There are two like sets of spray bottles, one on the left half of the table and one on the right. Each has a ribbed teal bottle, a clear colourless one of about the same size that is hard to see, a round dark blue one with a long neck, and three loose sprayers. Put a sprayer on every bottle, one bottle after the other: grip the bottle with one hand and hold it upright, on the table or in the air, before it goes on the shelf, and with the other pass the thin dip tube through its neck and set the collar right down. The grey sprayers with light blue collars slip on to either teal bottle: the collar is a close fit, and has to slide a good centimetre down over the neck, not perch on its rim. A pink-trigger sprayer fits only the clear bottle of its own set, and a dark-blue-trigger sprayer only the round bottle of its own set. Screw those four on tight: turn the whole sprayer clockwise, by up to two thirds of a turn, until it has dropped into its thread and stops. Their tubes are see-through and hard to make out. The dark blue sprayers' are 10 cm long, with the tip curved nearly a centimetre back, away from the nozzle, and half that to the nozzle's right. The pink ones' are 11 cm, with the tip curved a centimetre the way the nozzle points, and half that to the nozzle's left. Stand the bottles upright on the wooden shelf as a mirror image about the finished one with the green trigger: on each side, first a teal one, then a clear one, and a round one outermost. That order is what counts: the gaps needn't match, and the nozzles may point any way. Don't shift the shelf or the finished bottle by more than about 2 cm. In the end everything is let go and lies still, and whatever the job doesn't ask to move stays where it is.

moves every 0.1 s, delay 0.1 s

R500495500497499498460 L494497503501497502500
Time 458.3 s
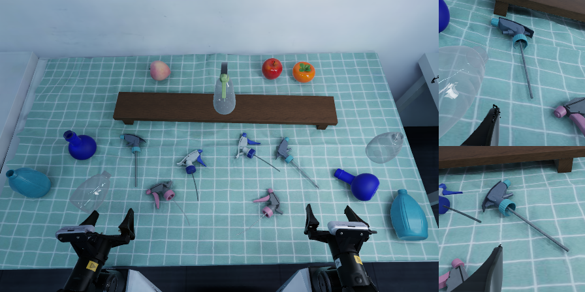C564 R572684293498540592600508498100 L427683289506539592598479502100

R500491501493498496460 L488494506501494504500
R500482504487496493464 L480489510502490507500
R500476507484495490483 L473484513503487509500
R499474513482494488494 L468479516504486512500
R499476517481493488500 L465476517505485513500
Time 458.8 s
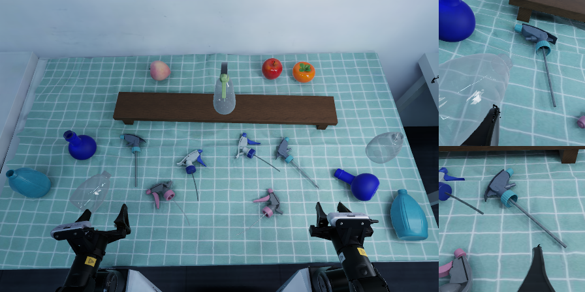C564 R571679294497553585600501502051 L421681292494539592598485513100

R498479522480491488500 L462475518504485515500
R496482525480490489500 L460474518503486516500
R495489518486492493500 L472480513503491512500
R494493519486493494500 L472481514502492512500
R495495523485492492500 L467483515501491512500
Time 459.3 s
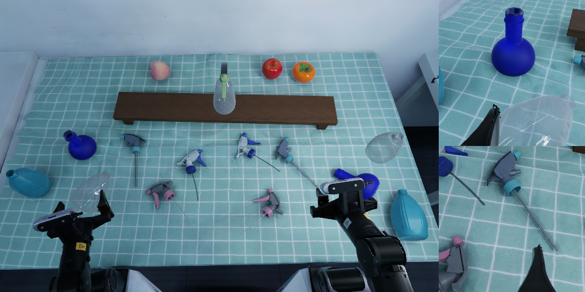C564 R569671302498573569598489514051 L407675297470534589595502531100

R496495521487493493500 L471484513501492510500
R495497523488492493500 L468486514501493510500
R494500525486491493500 L464489515499494511500
R494501524487492493500 L466490514499495510500
R493504525487491494500 L465493514499497508500
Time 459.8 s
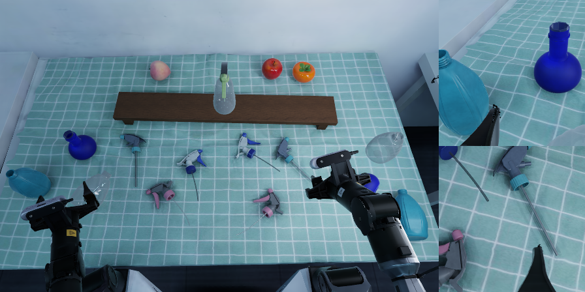C564 R567670311498585553595486526051 L394672301455532583589516542100

R492507527486491494500 L463498514499498506500
R493506525487491494500 L467500513499499504500
R491510526486491495500 L467504510500500501500
R490514528485490495500 L464509507
R491514525487491496500 L468510506501500499500
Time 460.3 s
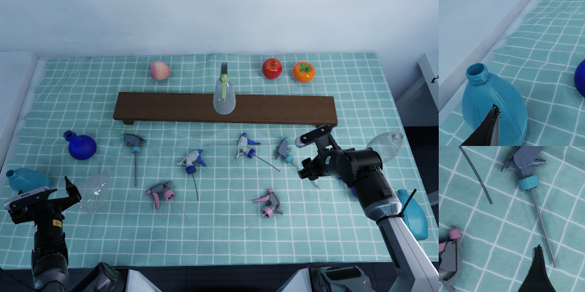C564 R564673322500594535590485540051 L380674304449533580586523545100

R490519525486490497500 L470512503503501497500
R489523526485489497500 L467516498504501495500
R490521522487490497500 L472513497504502495500
R491521519488491498500 L479510496505502495500
R492519516489492498500 L484508495506502494500
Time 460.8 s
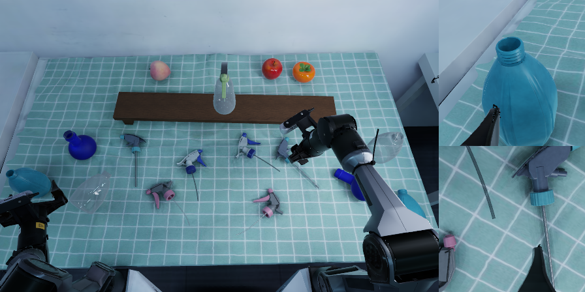C564 R560681333501599517584490554051 L368683304452536580588516545100

R492519514490493499500 L485508495507501494500
R493516511491494499500 L488506496506501495500
R495512507493495499500 L490503497505501497500
R496510506495496499500 L492502497505500497500
R496508505496496500500 L493501497505500497500
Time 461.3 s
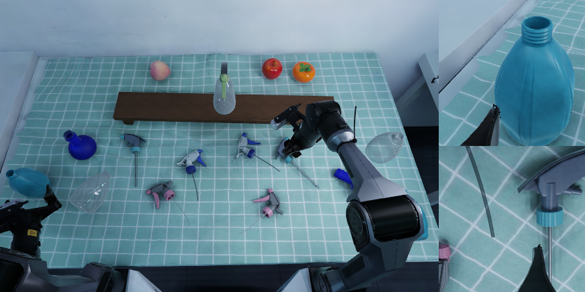C564 R557688339502600506579495561051 L363686301455535583589507545100

R496508504496497500500 L494501497504500497500
R497507503496497500500 L494501497504500498500
R497507503496497500500 L494501498504500498500
R497507503496497500500 L494501498504500498500
R497505503497497500500 L495499498503500499500
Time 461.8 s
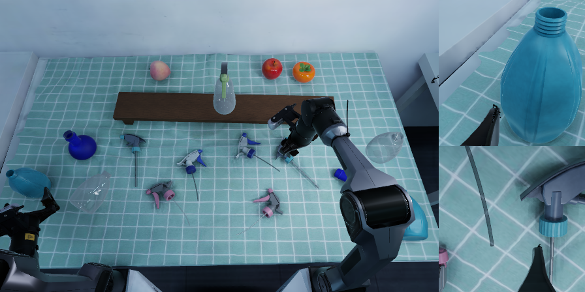C564 R556692340502600502577497564051 L361688300456533584589501546100

R498503501 L496498499
L497498500
L497498501
L497498500
L498498500
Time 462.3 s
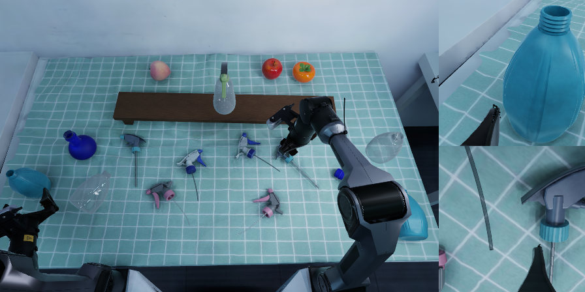C564 R556693341502600500576498565051 L361688299457533584589500546100

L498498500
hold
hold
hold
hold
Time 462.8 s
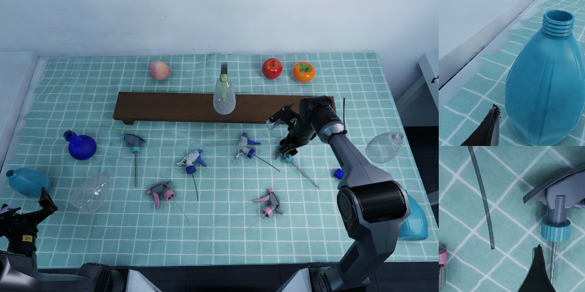C564 R555693341502600500576499565051 L360688299457531584589500546100

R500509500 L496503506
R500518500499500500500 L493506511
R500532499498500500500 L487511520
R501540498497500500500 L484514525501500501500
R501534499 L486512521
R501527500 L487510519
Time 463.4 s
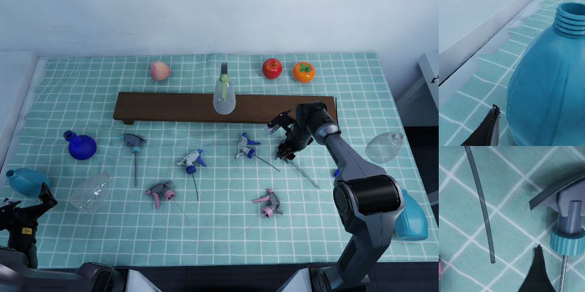C564 R556702340503600495575501566051 L356692305458532585589498545100

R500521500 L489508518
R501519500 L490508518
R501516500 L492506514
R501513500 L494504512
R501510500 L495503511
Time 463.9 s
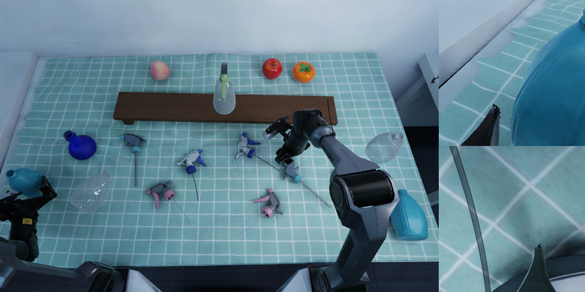C564 R556709339503600495575501566051 L352696311457531585589498546100

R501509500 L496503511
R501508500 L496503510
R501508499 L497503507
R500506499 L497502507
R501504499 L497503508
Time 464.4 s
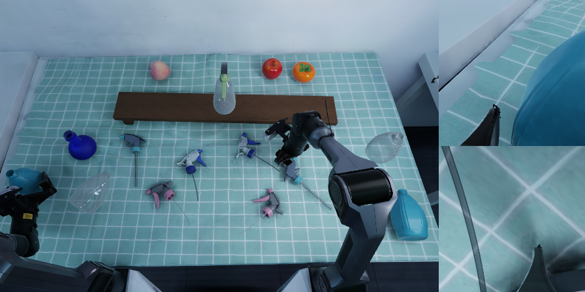C564 R556711339503600495575501566051 L351697315457531585589498546100

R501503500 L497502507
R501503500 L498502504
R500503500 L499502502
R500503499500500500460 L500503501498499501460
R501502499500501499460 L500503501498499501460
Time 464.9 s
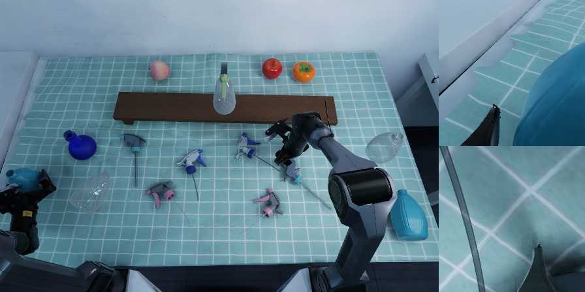C564 R556712339503600496575501566044 L350697317457530585589498545093

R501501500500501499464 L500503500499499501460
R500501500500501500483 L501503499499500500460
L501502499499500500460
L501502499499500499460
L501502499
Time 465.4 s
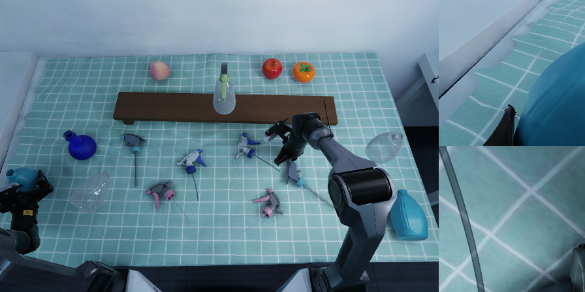C564 R556712339502600496576501566000 L349697317456530585589499546082

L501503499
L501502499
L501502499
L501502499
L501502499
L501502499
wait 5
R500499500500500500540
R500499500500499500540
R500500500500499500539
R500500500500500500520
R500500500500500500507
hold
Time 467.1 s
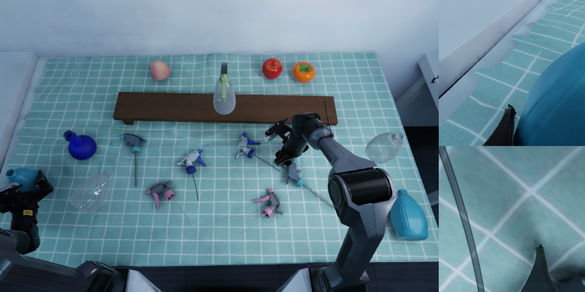C564 R556712339502600496576501565049 L349697317456530585589499546082

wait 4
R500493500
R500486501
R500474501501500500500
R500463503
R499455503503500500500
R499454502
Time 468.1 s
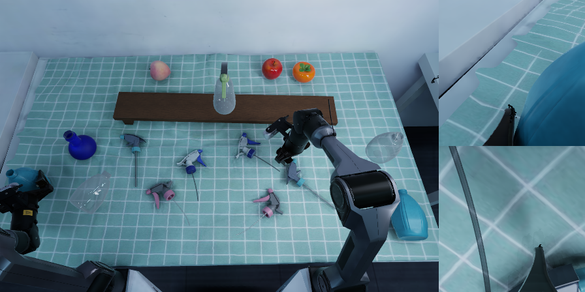C564 R555706340502600497576501566050 L349697317456530585589499546082

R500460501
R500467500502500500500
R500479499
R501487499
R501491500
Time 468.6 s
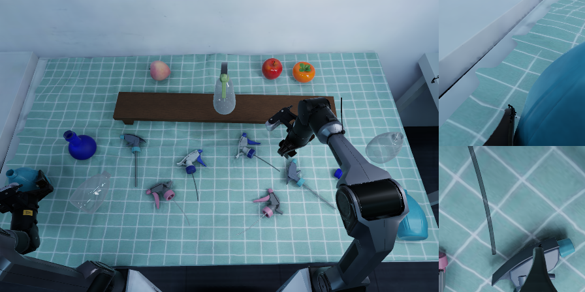C564 R555695341502600499575499566050 L349697317456530585589499546081

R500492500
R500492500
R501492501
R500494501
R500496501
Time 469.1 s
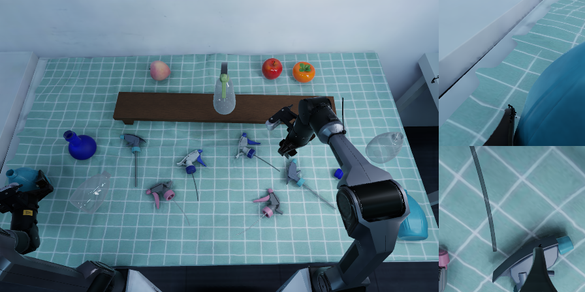C564 R555694341502600499575499566050 L349697317456530585589499546081

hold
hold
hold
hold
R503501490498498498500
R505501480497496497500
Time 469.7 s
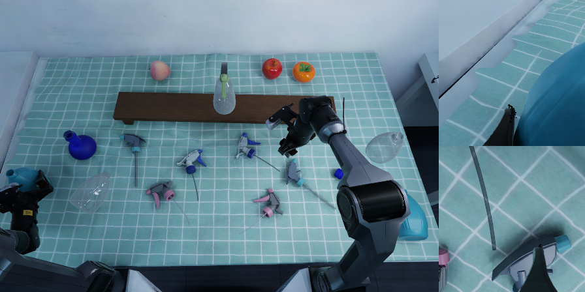C564 R555693341502600500575499566050 L349697317456530585589499546081

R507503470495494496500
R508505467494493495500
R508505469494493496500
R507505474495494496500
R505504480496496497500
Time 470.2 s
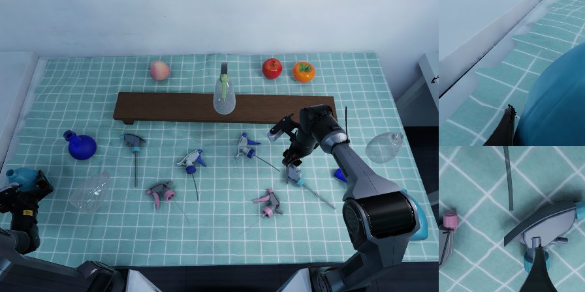C564 R558692331507600496571498570050 L349697317456530585589499546081

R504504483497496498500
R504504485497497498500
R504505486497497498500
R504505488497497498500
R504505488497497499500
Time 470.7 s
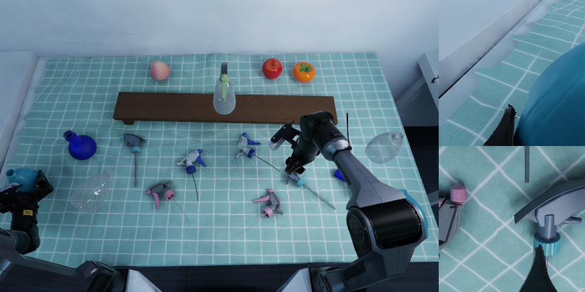C564 R559692326510599494568498573050 L349697317456530585589499546081

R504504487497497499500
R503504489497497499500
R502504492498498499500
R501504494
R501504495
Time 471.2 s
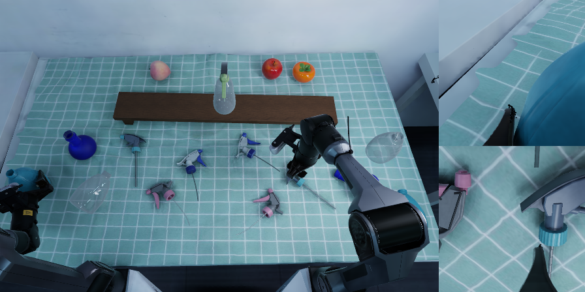C564 R560692323511599493567498574050 L349697317456530585589499546081

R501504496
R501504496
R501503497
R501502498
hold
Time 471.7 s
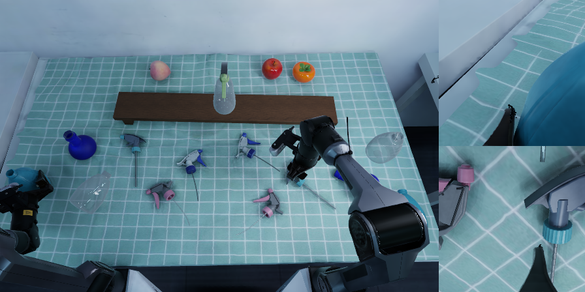C564 R560693322512599491566499575050 L349697317456530585589499546081

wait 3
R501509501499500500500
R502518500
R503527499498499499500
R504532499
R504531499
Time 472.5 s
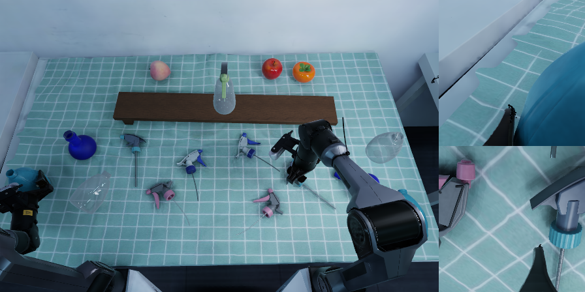C564 R561698321513599489565500576050 L349697317456530585589499546081

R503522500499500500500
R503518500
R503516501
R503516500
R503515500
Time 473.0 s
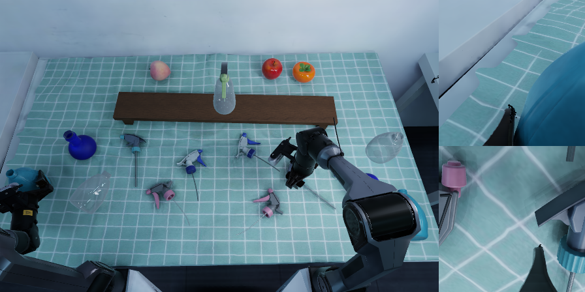C564 R562706320513598488565500576050 L349697317456530585589499546081

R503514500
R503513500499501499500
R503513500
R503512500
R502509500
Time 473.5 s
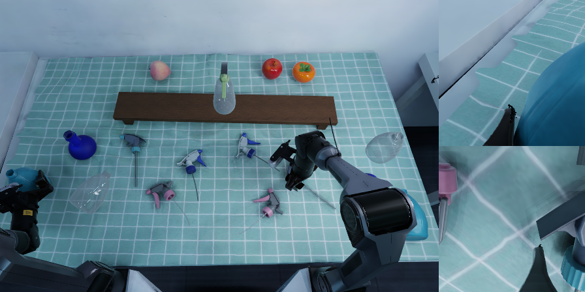C564 R562710320514598488564500577050 L349697317456530585589499546081

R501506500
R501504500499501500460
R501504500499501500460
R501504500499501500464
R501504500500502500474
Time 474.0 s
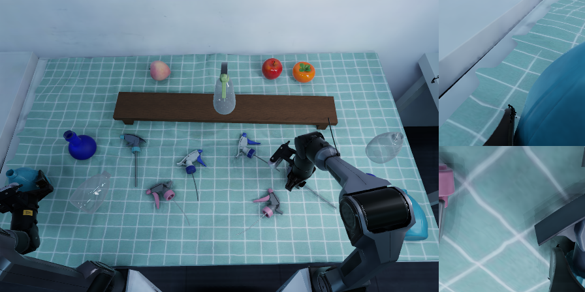C564 R562711320514598488564500577028 L349697317456530585589499546081

R501503500500502500474
R501503500500501500474
R501503500
R501503500
R501503500
R501503500
R501503500
R501503500
R501503500
R501503500
R501496501 L501494501
R501488502 L502487502
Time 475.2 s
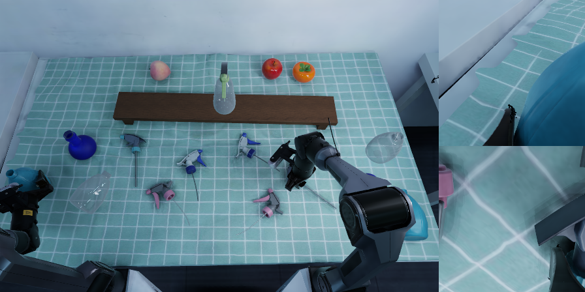C564 R562711320514598488564500576028 L349697317456530585589499546081

R502481509504502499490 L509480505501503500490
R503474517509503498490 L516474510502506501490
R503472527516504496490 L525468516505510502490
R504473535520505496490 L531463521507512502490
R501480529516503497490 L523468517507509502490
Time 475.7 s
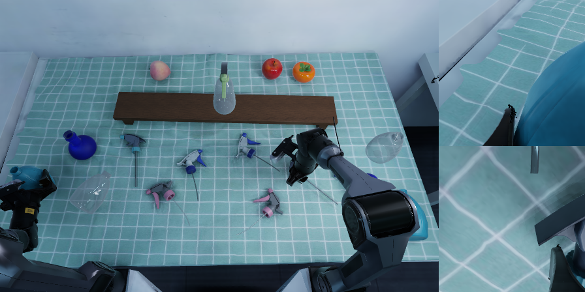C564 R564706324516599495568492573027 L355694318462535585591499541081

R498480531517502498490 L526470517507510502490
R496478533519502499490 L531471518507512502490
R496477532519502499490 L531472518507512502490
R494474534520502500490 L534472518507513502490
R493472535521502501490 L537471518507513501490
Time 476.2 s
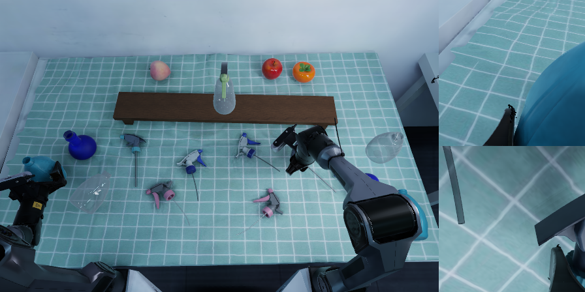C564 R565703334520597514571476566027 L367688323474534590596498528081

R493473532519502502490 L533472516507512501490
R491470533520501503490 L536472516507513501490
R489467534521501503490 L538471516507514501490
R488468531520501503490 L536473515507513501490
R486465532521500504490 L538473514507513500490
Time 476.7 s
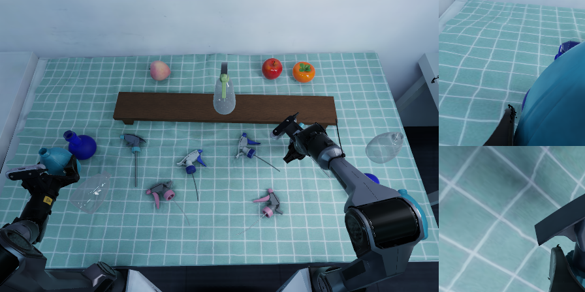C564 R563697345519592535574463557027 L381683328489532594599497512081

R484462532521499505490 L540473513506514500490
R485464529519499505490 L537473512506513500490
R482461528520499506490 L539474511506514500490
R480458528521498507490 L541473511506515500490
R481460525519498507490 L538474510507514499490
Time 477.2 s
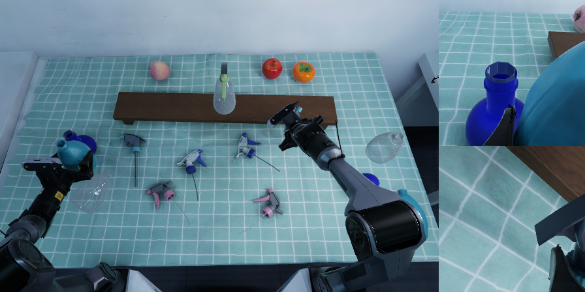C564 R559689355514583554576456547027 L396678331505532595600497496081

R478457524519497508490 L539473510507515499490
R475455523520496509490 L542472510507515499490
R476457520518496509490 L539471510507514500490
R474454518518495510490 L540471510507515500490
R472451517518494511490 L542472510507516500490
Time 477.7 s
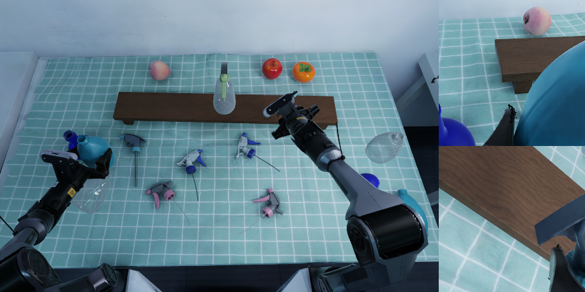C564 R552679364505571570580455540027 L411675334522532592598496478081

R474454514517494510490 L538473509507514499490
R471452512517493511490 L540474508506515499490
R468451510517492512490 L543474508506515499490
R470453508515493511490 L540475508506514499490
R468451505515491512490 L541476508507514499490
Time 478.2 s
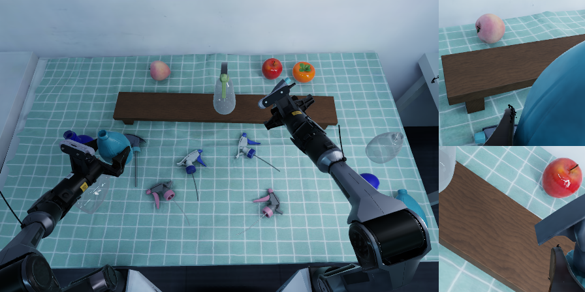C564 R543669369491558581583460539027 L426672336538531587592496461081

R466450502515490512490 L544476508507515498490
R468453501514491512490 L540478507507514498490
R466452497513490513490 L541480507506514497490
R465451495512488513490 L543483507505514497490
R467453494511489512490 L540483507505513497490
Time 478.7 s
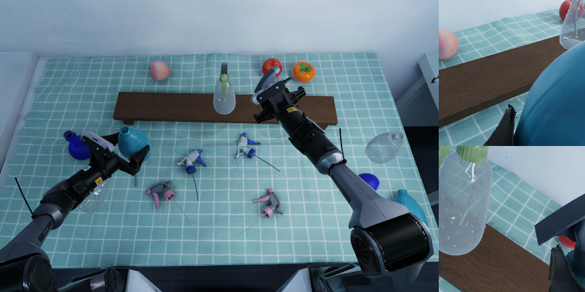C564 R531658370474545586584467543027 L442670337553530579584498445081

R466454490509487512490 L541485507505512496490
R464453486509486512490 L543487508505512496490
R467456485508486511490 L540487507505511496490
R465457482507485511490 L540488507505511496490
R465457479506485512490 L542490507505511496490
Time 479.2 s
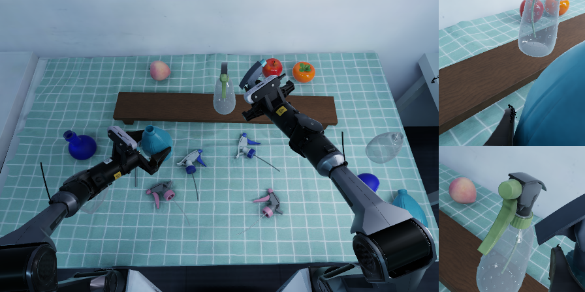C564 R519647367455533583581476554027 L457672338565531570574496433081

R469460479506487511490 L539491507505510496490
R468461475505485510490 L540493506505510496490
R467461472505484510490 L542495505505510496490
R471463474503486510490 L538494505505508496490
R471465469503484508490 L538497503505508496490
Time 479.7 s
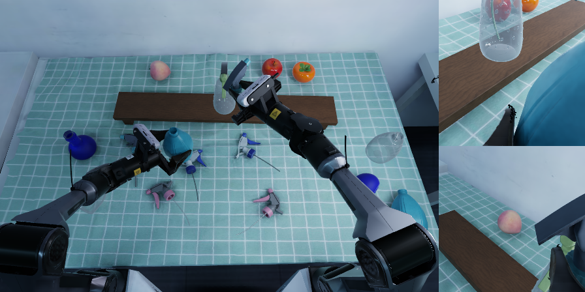C564 R508640360438525574573485566027 L470676339572531562566496425081

R471466466501483509490 L539499503505508497490
R474469468501485507490 L536497503505507497490
R477472469501486506490 L532496503505506496490
R481474471501488505490 L528494503505505496490
R484475473501489504490 L526493503505505496490
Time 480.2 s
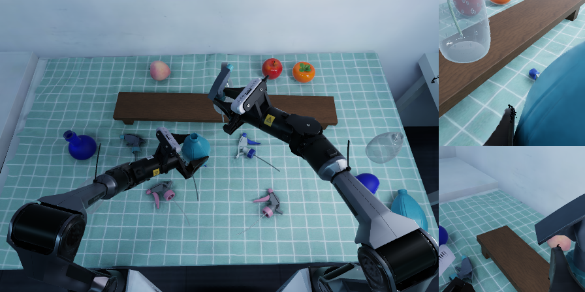C564 R497634349421521558558495581027 L484683338577534554558497419081

R486476476501490504490 L523491503505504495490
R489478481502493503490 L519489504505503495490
R492479484502494503490 L516488504504503495490
R493480485503495503490 L515486504504503495490
R494480486503495503490 L515486504504502495490
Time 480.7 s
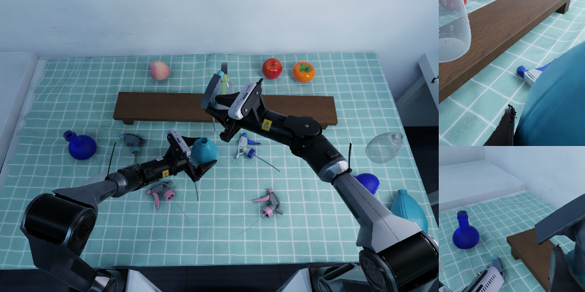C564 R493633343415521549550499587027 L489687337579535551555498416081

R495480487503496502490 L515487503505502495490
R495481487502496502490 L515487504505502495490
R494480487502496502490 L514487504505503495490
R495480489503497502490 L512485505504502494490
R497480491504498502490 L510483505504502494490
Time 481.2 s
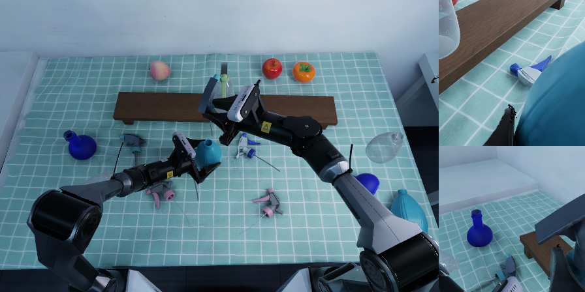C564 R492633339413522544545502589027 L492689336579536549553499415081

R498481493505499502490 L509481505505501494490
R499481494505500503490 L509480505505501494490
R499481495504500503490 L509480505505501494490
R499482495504500502490 L508481505504501494490
R499486496503500502490 L507483504504501494490
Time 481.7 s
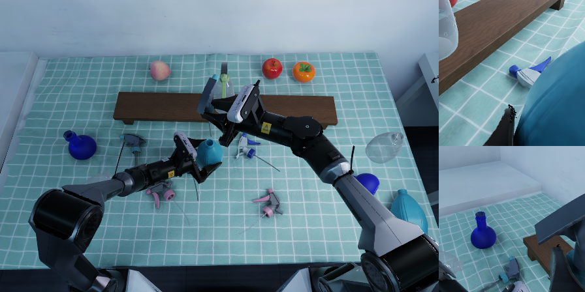C564 R491631338412521542544502590027 L493689337580535550553499415081

R499490498 L505487502503501495490
R500495500 L503491501502501497490
R500498502 L501496500
R500499501
R500499501
